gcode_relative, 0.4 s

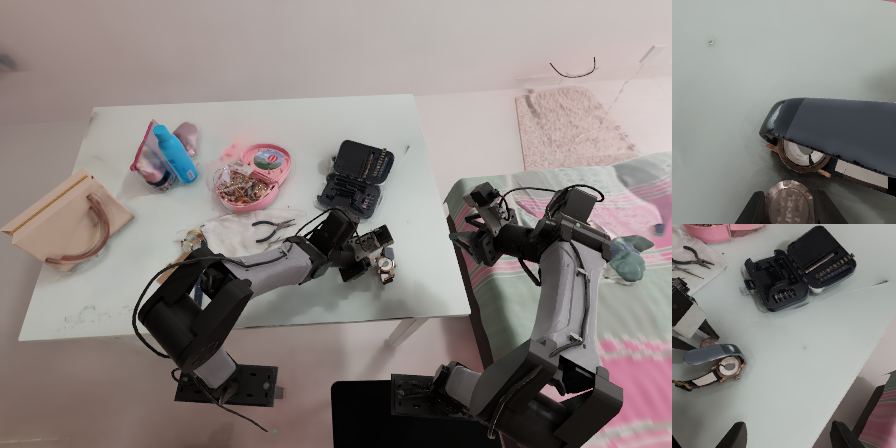R 308 -249 192, 51 56 -65, 74 -68 -1, 54. L 289 -69 47, 25 -63 -74, -93 -38 1, 31. Camera -25 -6 827, 46 3 -89, 6 -100 0

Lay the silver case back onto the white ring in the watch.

T1 G91 G1 X0.0 Y0.0 Z0.0 A0.0 B0.0 C0.0 S54.5
T2 G91 G1 X0.1 Y-1.9 Z-0.3 A0.0 B0.0 C0.0 S27.2
